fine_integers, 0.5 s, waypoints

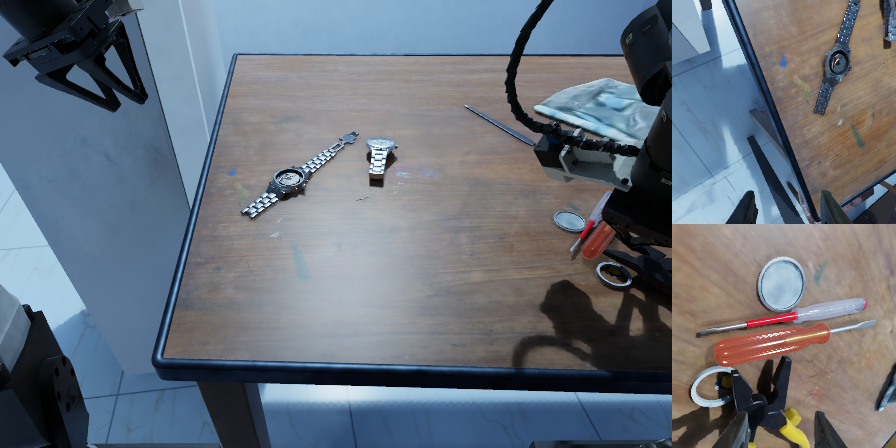R 239 -286 62, 34 -32 -88, 66 -59 47, 40. L 339 256 151, 13 -41 -90, -28 -89 37, 39. Camera -107 37 377, 74 -1 -67, -1 -100 1
23904,-28595,6183,24495,10847,2596,4007,33927,25623,15090,26999,-3508,2640,3930

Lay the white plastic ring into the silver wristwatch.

21670,-26382,4812,28751,12831,-213,1138,33902,25614,15069,27011,-3484,2637,3960
